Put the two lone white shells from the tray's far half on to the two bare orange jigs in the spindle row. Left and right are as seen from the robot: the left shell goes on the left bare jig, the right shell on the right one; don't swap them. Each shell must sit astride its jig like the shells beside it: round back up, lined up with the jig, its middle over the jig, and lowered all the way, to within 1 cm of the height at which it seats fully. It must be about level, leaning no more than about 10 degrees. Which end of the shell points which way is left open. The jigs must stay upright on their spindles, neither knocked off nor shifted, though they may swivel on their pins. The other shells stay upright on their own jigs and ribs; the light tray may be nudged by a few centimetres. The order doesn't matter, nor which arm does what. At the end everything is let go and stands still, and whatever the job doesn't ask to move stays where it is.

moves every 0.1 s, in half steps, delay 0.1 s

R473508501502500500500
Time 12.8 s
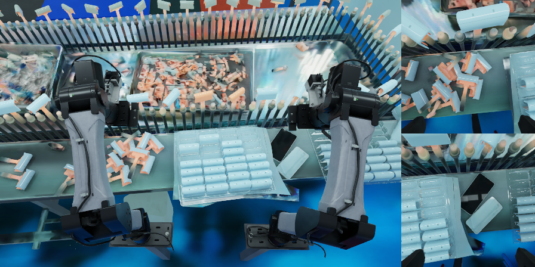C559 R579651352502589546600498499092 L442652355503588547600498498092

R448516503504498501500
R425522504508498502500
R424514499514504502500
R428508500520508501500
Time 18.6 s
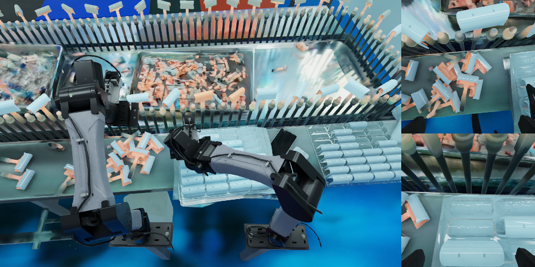C559 R490693358486569572599506513092 L442652355503588547600498498092

R507520496496500493500
R510522494496500493500
R510522494496500491500
R510526494494500490500
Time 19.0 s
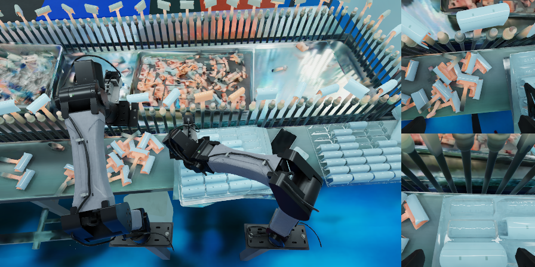C559 R490694359487569571599505513092 L442652355503588547600498498092

R510528494494500490500
R510526494494500490500
R510524494494500490500
R510524494494500490500
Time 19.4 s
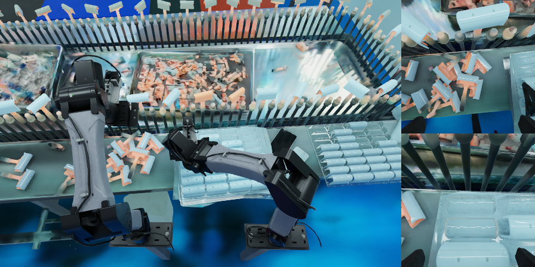C559 R490697359489570570599503513092 L442652355503588547600498498092

R510518494496500493500
R510512494497500495500
R510510494497500495500
R510510494497500495500
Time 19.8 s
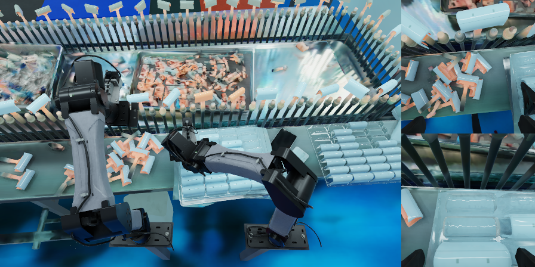C559 R490698358490571570599501513092 L442652355503588547600498498092

R510510494497500495500
R510510494497500495500
R510510494497500495500
R510510494497500495500
R510510494497500495500
R510508494
R508508494
R507506496
R505506497
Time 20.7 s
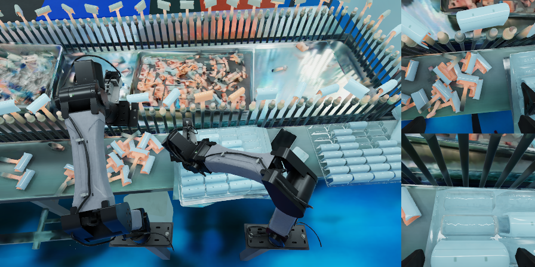C559 R491699358491572569599500513092 L442652355503588547600498498092

R503504497
R502504499
hold
hold
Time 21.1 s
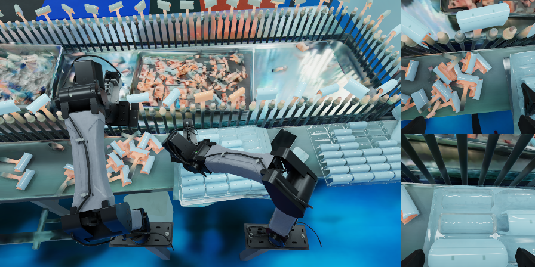C559 R491699358492572569599499513092 L442652355503588547600498498092

hold
R500500500500500500478
R500500500500500500478
R498500500500498500488
R498500500500498500493
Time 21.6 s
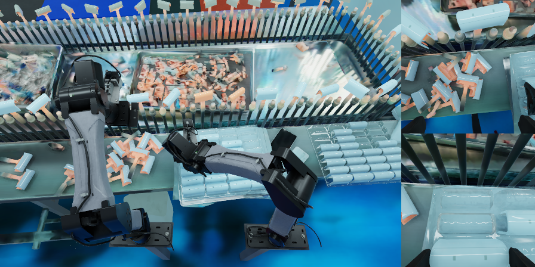C559 R491699358492572569599499512077 L442652355503588547600498498092

R498500500500498500493
R498500500500498500493
R498496500
R498492500501498502490
R498486501
R498480501503498505504
R498470501504500507500
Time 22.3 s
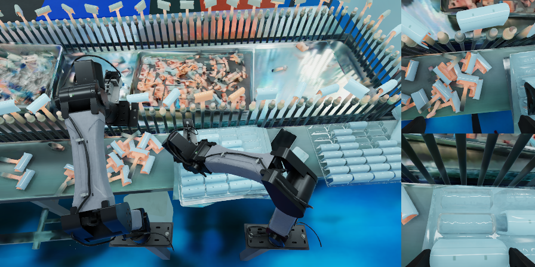C559 R491699358492572569599499512077 L442652355503588547600498498092

R498460501506500510500
R500446502507498514490
R500434502510498517490
R500418500512498519504
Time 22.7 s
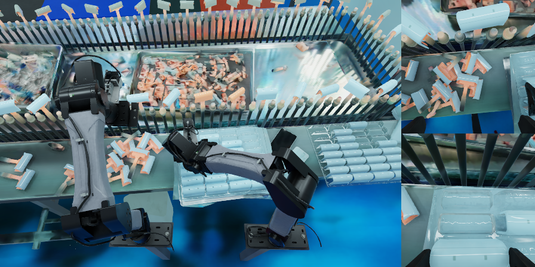C559 R492698358491571570599500512077 L442652355503588547600498498092

R500412500513498522500
R502404499514498524500
R505398497514500526500
R505392497510496519490
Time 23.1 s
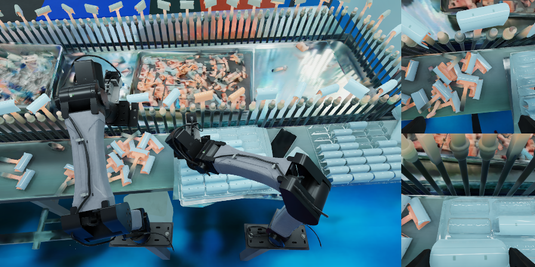C559 R492688357485566573599508513077 L442652355503588547600498498092

R507390498506494510490
R514374502500490500504
R523354506499484498500
R544350515496480493500
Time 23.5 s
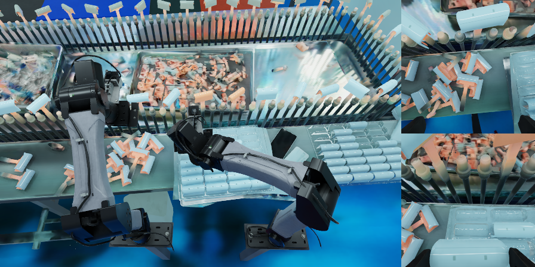C559 R493675357483565574598510514077 L442652355503588547600498498092

R558360523492478490490
R560386540489474485490
R555408553488472482504
R534446560488472482500
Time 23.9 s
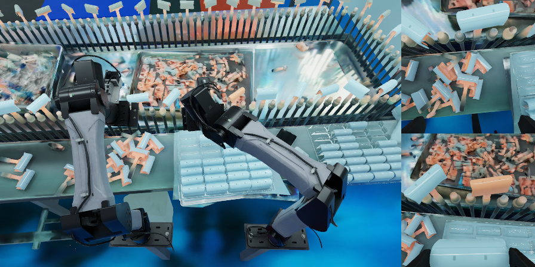C559 R502653365482566573598507518077 L442652355503588547600498498092

R512482557487472484500
R499500545486474488490
R495492538491476494490
R491478527498480500504
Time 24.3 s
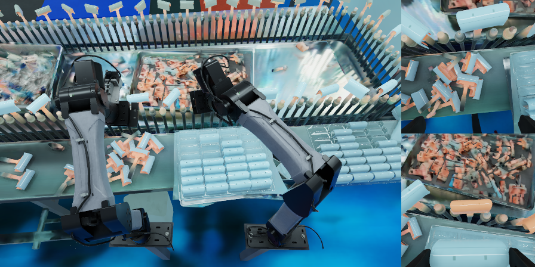C559 R507651375484572567597499524077 L442652355503588547600498498092

R490474522501484504500
R488476522501488504500
R489478526502490507490
R489480526502492507490
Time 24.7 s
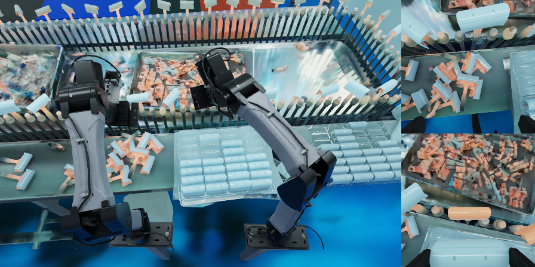C559 R507651379482573566596498528077 L442652355503588547600498498092

R490480524502492507504
R489476526504492507500
R489476526504492507500
R491476520504492507490
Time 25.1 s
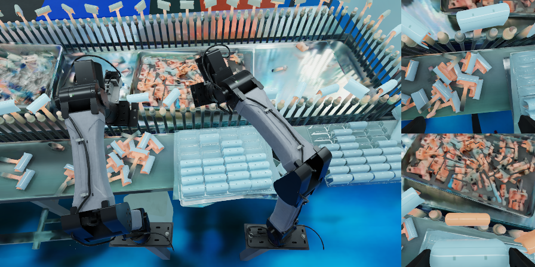C559 R507652382482574565596498529077 L442652355503588547600498498092

R490474516504492507490
R489474512504492507504
R489474510504494507500
R491476510504494507500
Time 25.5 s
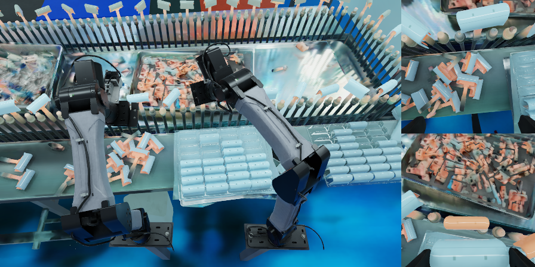C559 R507652383482574565596497529077 L442652355503588547600498498092

R492478508504494507490
R494480507502494507490
R493486504503496505504
R493492502
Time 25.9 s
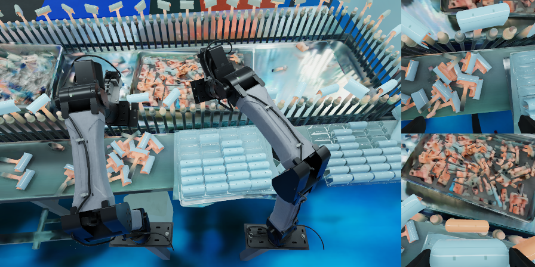C559 R507649384480573566595499531077 L442652355503588547600498498092

R496500501
hold
R498500501500500500490
R493502521500504500490
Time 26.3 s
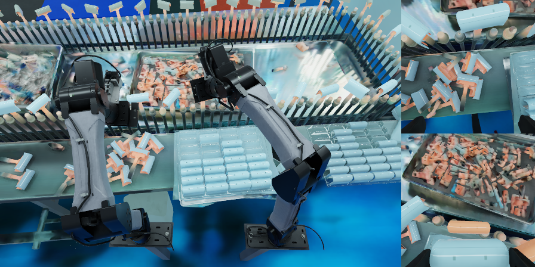C559 R506649384478572565595500532077 L442652355503588547600498498092

R488502538502510500504
R487510542500510500500
R493520535498510500500
R505520520500510500500
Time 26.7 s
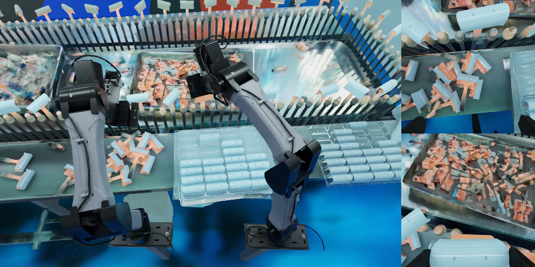C559 R503650389478572566595500531077 L442652355503588547600498498092

R510516509501510502490
R513514505501510502490
R514518503501510502504
R514510503505510503500
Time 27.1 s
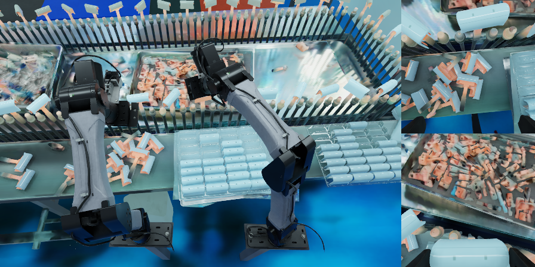C559 R502656391480574564595499531077 L442652355503588547600498498092

R512512501505510503500
R512506501507510506500
R514494502511510507500
R514484502511510507500
